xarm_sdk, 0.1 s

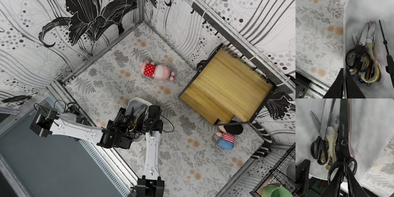R 243 15 79, -33 25 -91, 39 -84 -37, 16. L 184 114 93, 35 25 -90, 46 -89 -7, 4. Camera 272 -18 997, 13 14 -98, 74 -68 0
right.set_servo_cartesian([243.0, 15.0, 78.6, -158.0, 10.3, 28.8])
right.set_gripper_position(151)
left.set_servo_cartesian([184.5, 114.0, 93.4, -175.6, -24.9, 25.3])
left.set_gripper_position(34)

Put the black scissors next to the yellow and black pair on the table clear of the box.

right.set_servo_cartesian([245.5, -2.0, 143.5, -157.1, 7.7, 28.9])
right.set_gripper_position(0)
left.set_gripper_position(0)
